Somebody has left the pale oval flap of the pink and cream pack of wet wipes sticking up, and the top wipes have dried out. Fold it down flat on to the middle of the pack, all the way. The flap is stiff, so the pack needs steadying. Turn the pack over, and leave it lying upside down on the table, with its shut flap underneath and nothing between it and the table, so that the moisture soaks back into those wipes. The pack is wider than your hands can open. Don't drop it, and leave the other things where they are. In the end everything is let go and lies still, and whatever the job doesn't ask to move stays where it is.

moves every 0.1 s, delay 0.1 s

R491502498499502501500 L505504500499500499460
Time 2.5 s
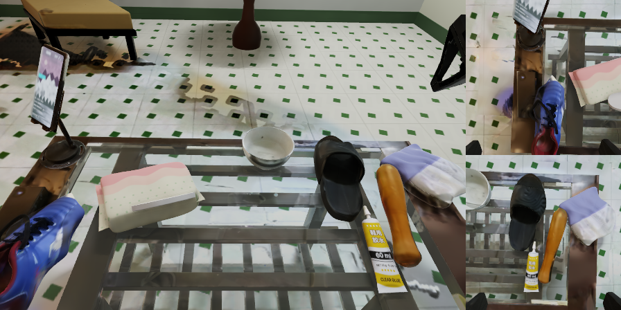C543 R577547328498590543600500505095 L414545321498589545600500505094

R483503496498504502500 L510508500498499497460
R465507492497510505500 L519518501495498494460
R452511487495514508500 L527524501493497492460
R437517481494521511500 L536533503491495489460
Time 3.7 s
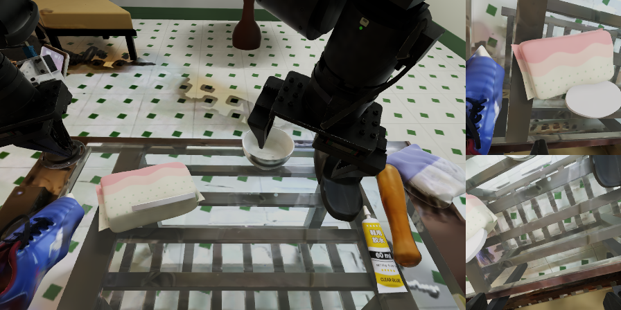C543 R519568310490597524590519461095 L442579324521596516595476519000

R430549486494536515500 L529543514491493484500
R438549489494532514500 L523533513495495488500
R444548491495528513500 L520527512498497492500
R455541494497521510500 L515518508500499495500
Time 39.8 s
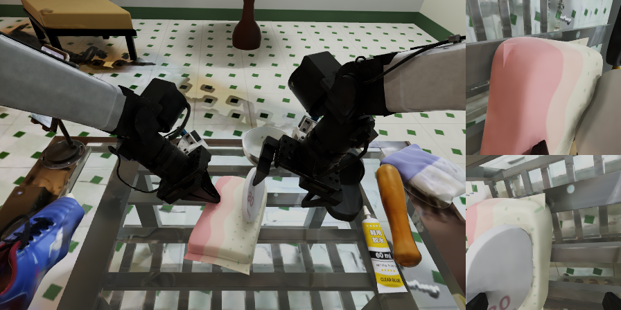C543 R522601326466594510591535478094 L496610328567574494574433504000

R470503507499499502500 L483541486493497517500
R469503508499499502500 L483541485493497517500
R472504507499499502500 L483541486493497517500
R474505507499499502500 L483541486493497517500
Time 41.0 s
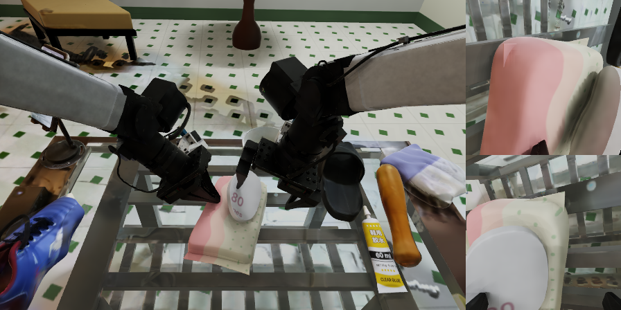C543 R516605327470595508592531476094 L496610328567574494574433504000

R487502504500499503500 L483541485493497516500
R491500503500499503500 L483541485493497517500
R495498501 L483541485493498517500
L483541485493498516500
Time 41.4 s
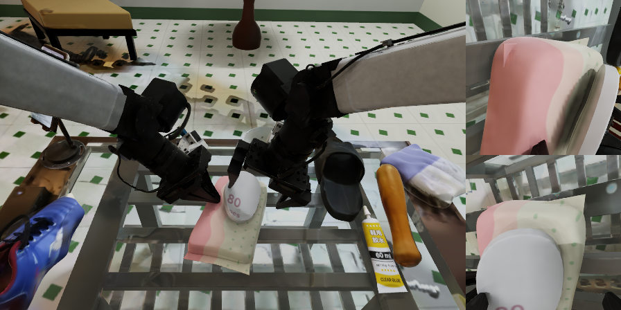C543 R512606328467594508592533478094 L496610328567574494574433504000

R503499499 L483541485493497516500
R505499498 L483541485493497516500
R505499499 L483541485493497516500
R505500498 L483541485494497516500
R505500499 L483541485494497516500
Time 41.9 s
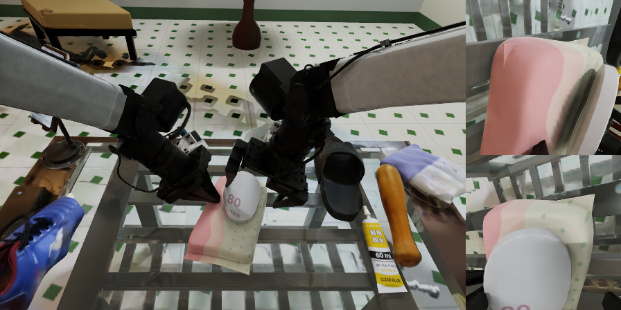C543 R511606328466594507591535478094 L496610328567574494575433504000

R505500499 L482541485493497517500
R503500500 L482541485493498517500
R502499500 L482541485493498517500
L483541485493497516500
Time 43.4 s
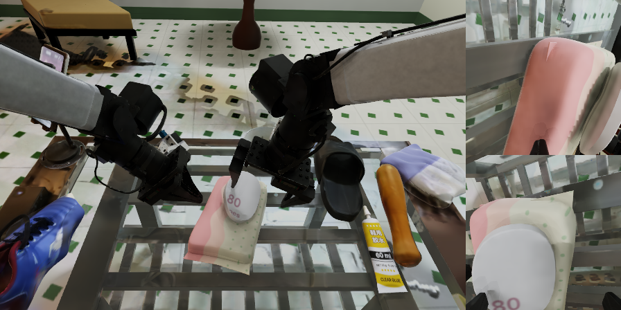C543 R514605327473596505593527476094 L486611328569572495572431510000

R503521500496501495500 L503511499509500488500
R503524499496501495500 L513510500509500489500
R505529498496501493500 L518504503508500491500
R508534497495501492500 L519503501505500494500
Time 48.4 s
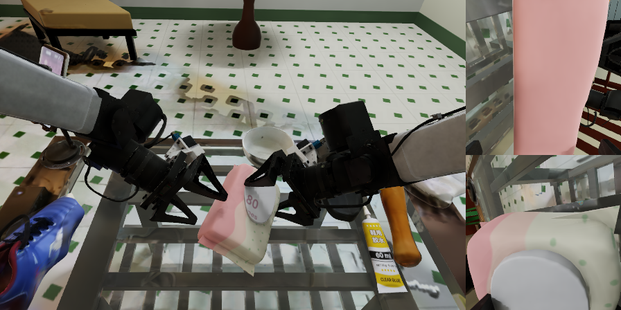C543 R514608329425563520560578480081 L493603318580557480557418493094

R500504494501497502500 L497488517509498500500
R499504494501497502500 L497488518509498500500
R500504494501497502500 L497490516508498500500
R499504494501497502500 L497494512506498501500
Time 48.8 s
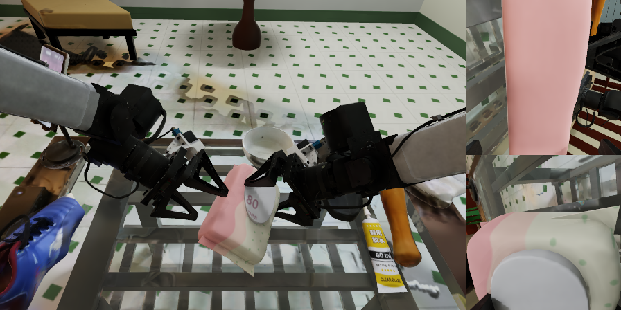C543 R514608329424562521559579481081 L493601319580557481556418490094

R500504495 L495500508503498502500
R501504496 L496503505502498502500
R501504497 L498503503
R502504497 L499502502
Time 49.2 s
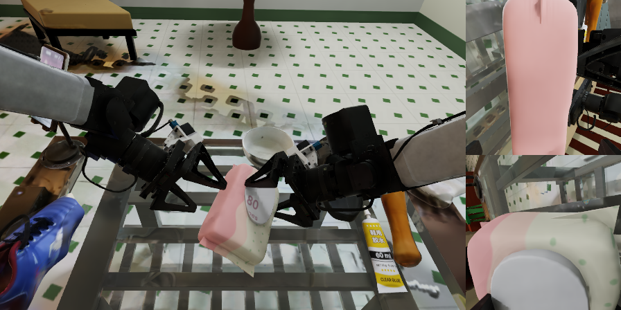C543 R514608329422559520557580483081 L492600321580558485556418488094

R502504497
R502504497
R502504497
R502504497
R502504498498500498490 L507505497
R502504498 L515510496
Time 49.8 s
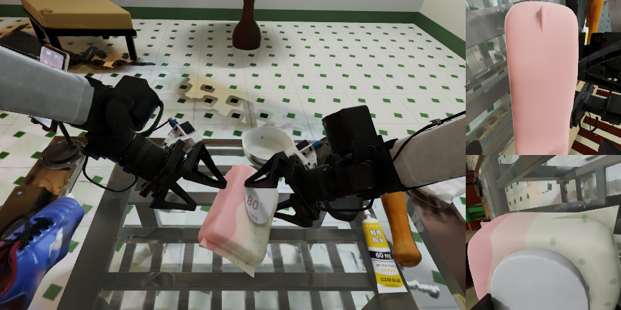C543 R514608329422559520557581484081 L492600322580558486557419487094

R502504498 L523515493
R502504498 L530519492
R502504498 L528521493498500500493
R502504498498501498490 L525522497497499500493
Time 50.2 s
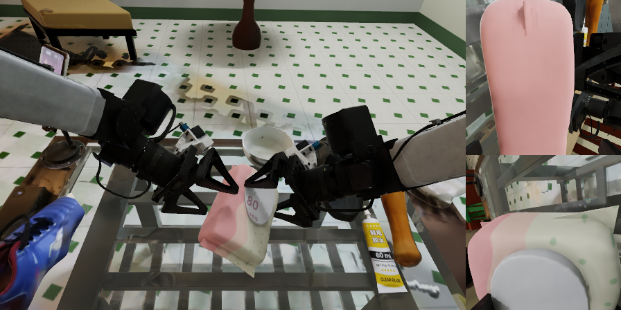C543 R514608328422559520557581484081 L498602321580558486556419485093

R502504498498501498490 L517522498496499501486
R502504498498501498490 L512520498496499501486
R502504498 L507516498496499501486
R502503498 L504514497496500502486
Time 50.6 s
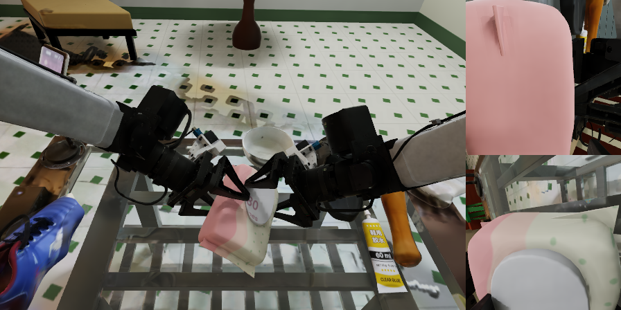C543 R514608328422559520557581484081 L503604321581557487555418485074

R501500498499500498515 L503515495496500502486
R501498498499500499515 L502515495496500502486
R507491498499501497511 L503513494496501501486
R512481499500503496500 L504509495497501500486
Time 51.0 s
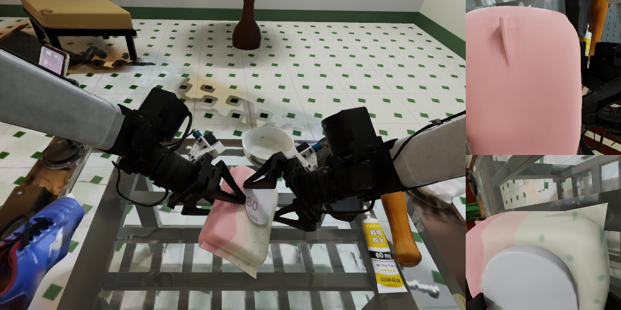C543 R514609328423561519559579484094 L503606321580558487557419486054

R529464499501505491500 L505500496498501499486
R542449500502506488500 L503494497498501500486
R552437508505507486500 L502480498501502500486
R554433509506506485500 L501467499504503499486
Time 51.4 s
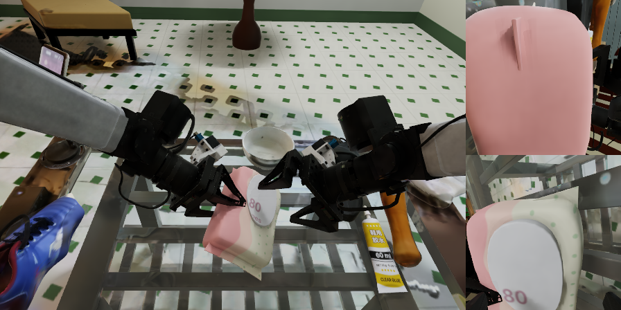C543 R524603325431569519567572481094 L504606320580558486557419487046

R556440504504506483500 L502455499512507497493
R558446500502505483500 L502444500519510495493
R560447500502505483500 L505436504531515491493
R561445502504505483500 L508434507539519489490
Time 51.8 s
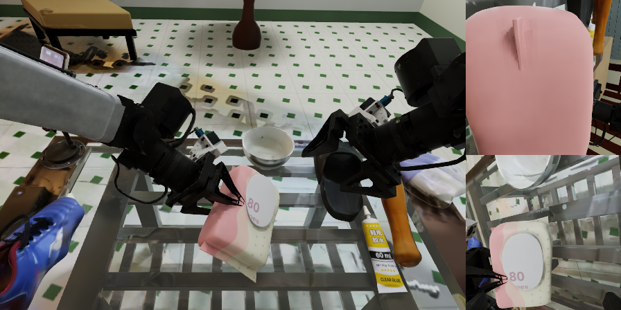C543 R539588328443578525576562480094 L503604319577562485560422484046

R561444503505505482500 L509440508547523489490
R561446503504505482500 L509447507551525489490
R555453503503504485500 L508455508556527491490
R550458503503503489500 L508458509560529491490
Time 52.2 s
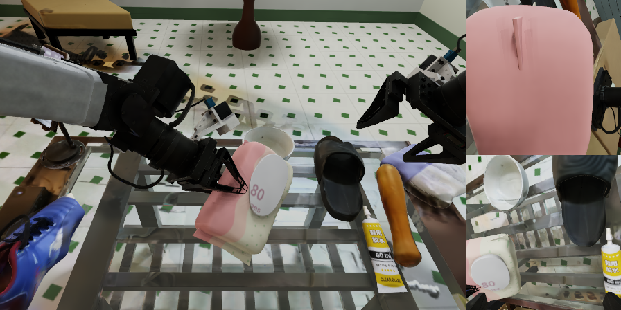C543 R561572330461587530585546477094 L504593320577563492549433444046

R538466502503502494500 L508462510564531493490
R529469503504501497500 L508466510565531494490
R515476503504501498500 L509470511566532496490
R507480504505501499500 L509471512566532497490
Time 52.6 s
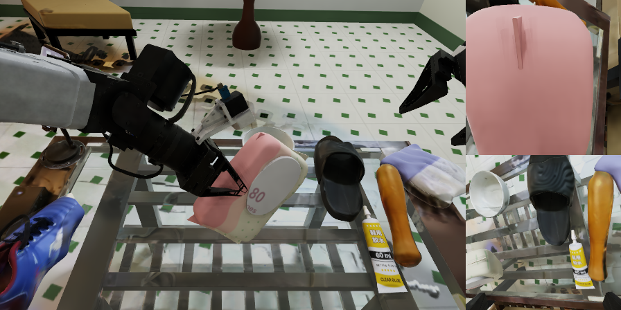C543 R574565330467590528588540475094 L505590321576565501526471408046

R502482504506502500500 L510473514567532499490
R502482507507503500500 L510473515567532499490
R503482509508504500500 L510475516566531501490
R503482510508504500500 L511476517565531501490
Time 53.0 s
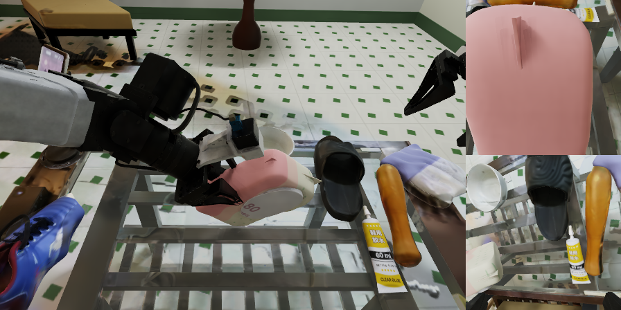C543 R574565329467591526589539476094 L505593321574567510495520402046

R503484509508504500500 L511479517562529502490
R501487507506504500500 L512481518560528503490
R500491504504503501500 L512484518556526503490
R499493503503502501500 L512487519552524502490
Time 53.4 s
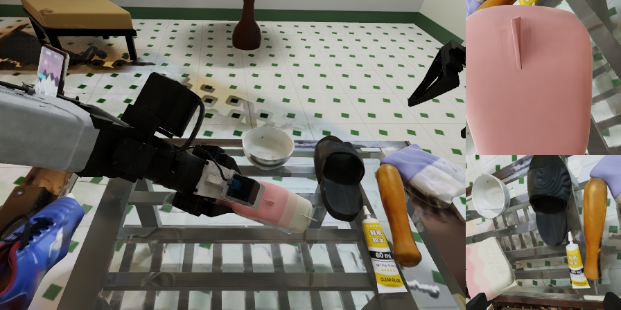C543 R575562331469590531589539476094 L506598321571568518464558427046

R499496502 L512491520545520501490
L512496519539516500490
L512499518531512498490
L512499517524508496490
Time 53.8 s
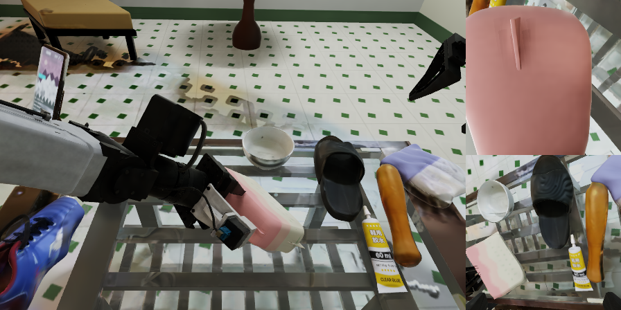C543 R575561332468589533588541476094 L506604322570567526446573458046

L510500515517504496490
L508502512512502496490
L505503509508501497490
L503505507506500498490
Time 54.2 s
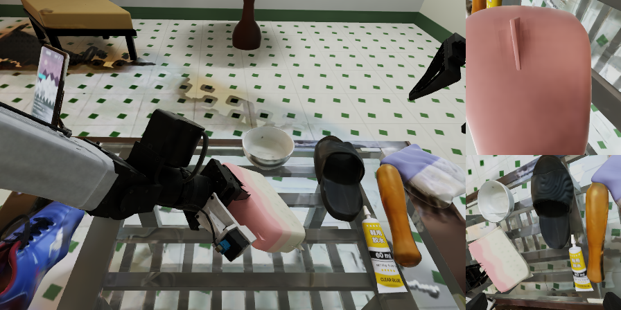C543 R575561332468589533588541476094 L508606324573561530446579471046

L501503506505500499490
L499502505504499500490
L498502505503499501490
L498502504503499501490
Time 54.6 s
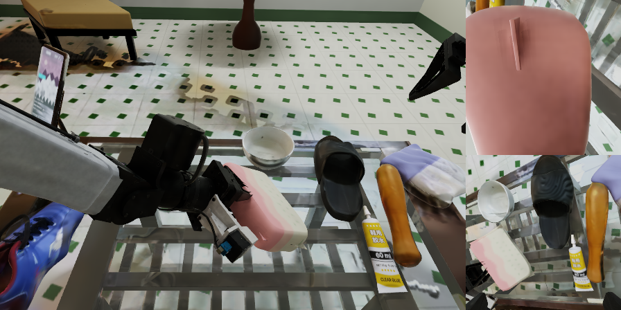C543 R575561332468589533588541476094 L509607325575559531447581473046

L498502504503499501490
L498502504503499501490
L498502504503499501490
L498502504
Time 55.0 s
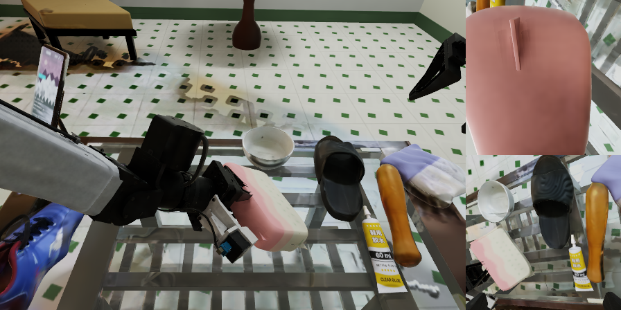C543 R575561332468589533588541476094 L510607325575558531448581474046

L498501503
L497502502
L497502502
L498502502
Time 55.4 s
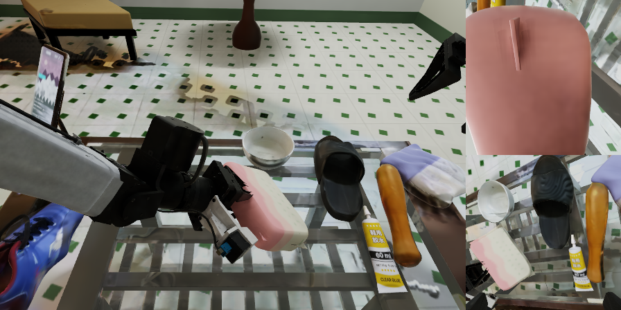C543 R575561332468589533588541476094 L510607325575558532448582475046

L498502501
L498502501
L498501501
L499501501
L499501500
L499502500
L498502500
L498501501
hold
L499501500
L499502500
L499502500
L498501500
L499501500499500501514
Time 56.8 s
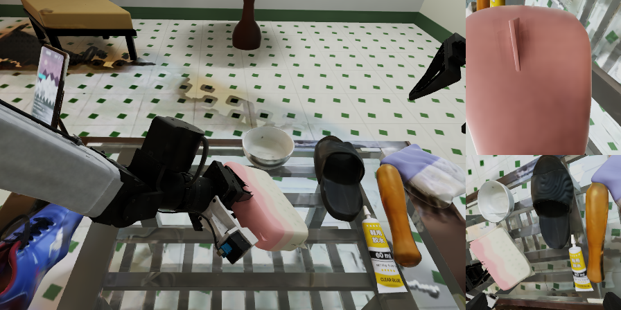C543 R575561332468589533588541476094 L510607325575558532448582476046

L499500500499500501514
L499500498499500500523
L502494496499502496514
L502492494499503494519
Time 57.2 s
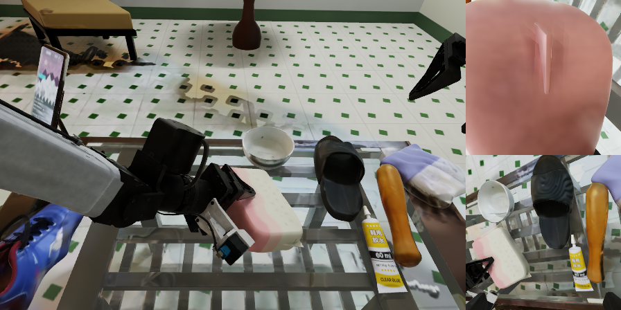C543 R575561332468589533588541476094 L507610326570562535443578475068

L502491492499504493513
L500490492499504492518
L500487493500505491512
L496486491500505491506
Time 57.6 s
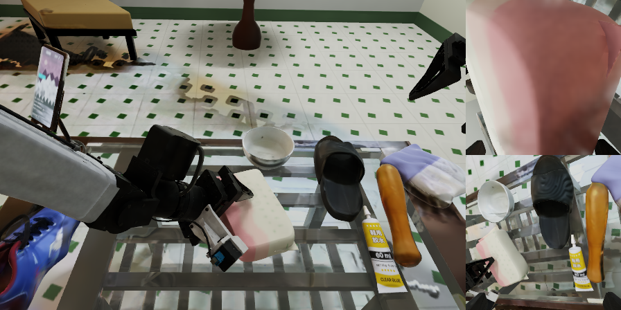C543 R575561332468589533588541476094 L504612325568564536442577474091

L489491486499505492500
L484492481498505492500
L482493479497506493500
L483486478496506493500
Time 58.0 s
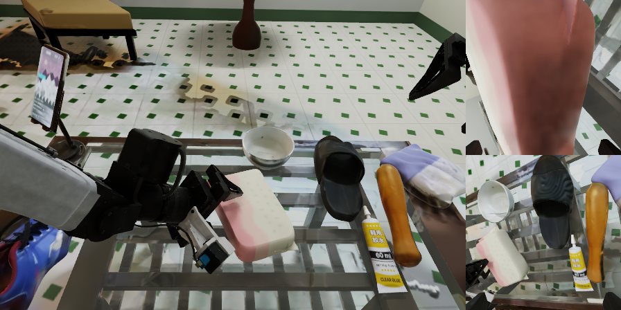C543 R575561332468589533588541476094 L499612325569562538443578475094

L484478477496507493500
L489460478496507493500
L494443480497508492500
L500439482497508492500
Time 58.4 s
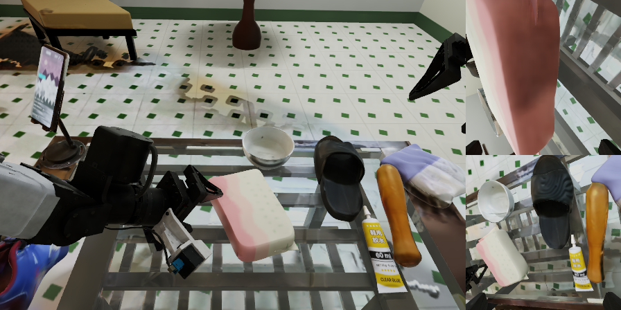C543 R575561332468589533588541476094 L490607321568562539443578474094

L504442484495507492500
L506455484494507494500
L506465483493507494500
L507473485493507494500
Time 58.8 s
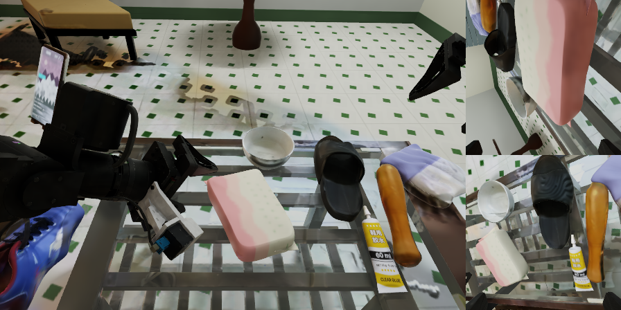C543 R575561332468589533588541476094 L488593321569561540444579477094

L508476487495506493500
L509478489496506492500
L510479490498506491500
L511478492499506490500
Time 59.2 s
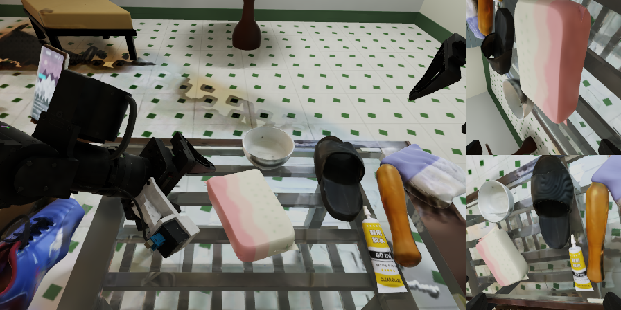C543 R575561332468589533588541476094 L487591319567564537441576473094

L512477493500506490500
L512477493500506490500
L512477494500506490500
L511478494500505490500
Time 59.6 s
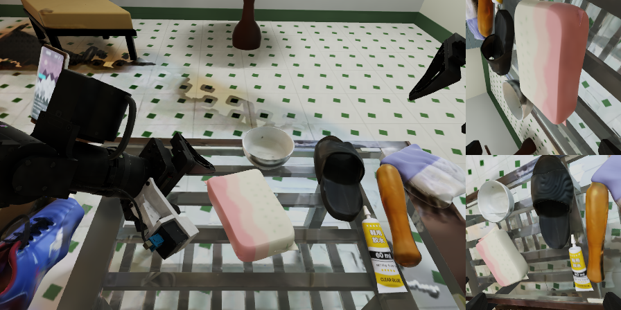C543 R575561332468589533588541476094 L487591319567565536441576473094

L509485494499504492500
L507492495498503494500
L505496497498502496500
L503498499
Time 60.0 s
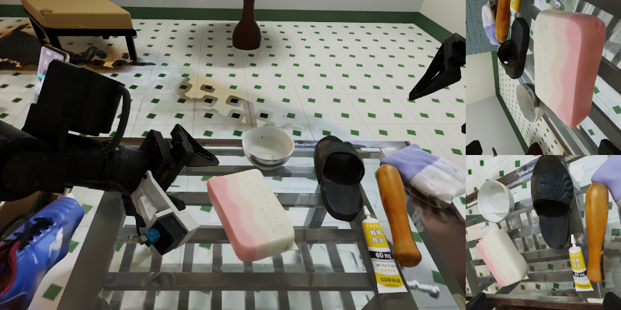C543 R575561332468589533588541476094 L490586317573559534446580476094

hold
hold
hold
L499502501
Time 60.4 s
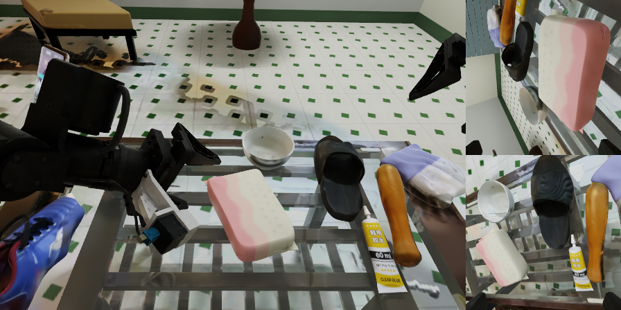C543 R575561332468589533588541476094 L490585317575558533447581476094

L499502501
L499502500
L500502500
L499502500
